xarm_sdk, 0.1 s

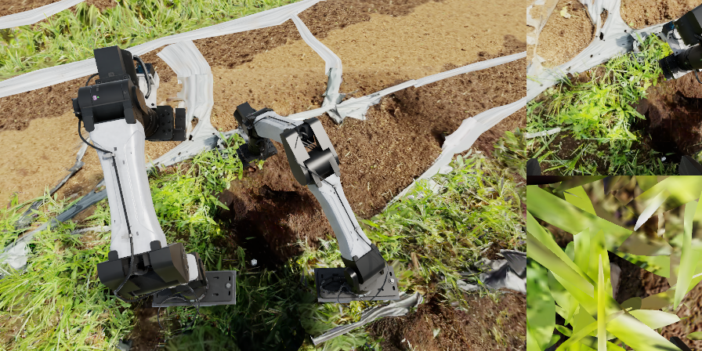R 438 44 286, 11 4 -99, 43 -90 1, 76. L 276 252 674, 49 -2 -87, -1 -100 1, 95. Camera -162 44 1237, 49 -2 -87, -3 -100 1
right.set_servo_cartesian([437.8, 44.4, 285.9, 179.4, -6.8, 25.4])
right.set_gripper_position(682)
left.set_servo_cartesian([276.4, 252.3, 673.8, 179.1, -29.2, 0.1])
left.set_gripper_position(850)

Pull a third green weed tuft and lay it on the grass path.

right.set_servo_cartesian([438.7, 41.9, 285.8, 179.8, -6.5, 24.9])
right.set_gripper_position(684)
left.set_servo_cartesian([276.4, 252.2, 673.8, 179.1, -29.3, 0.1])
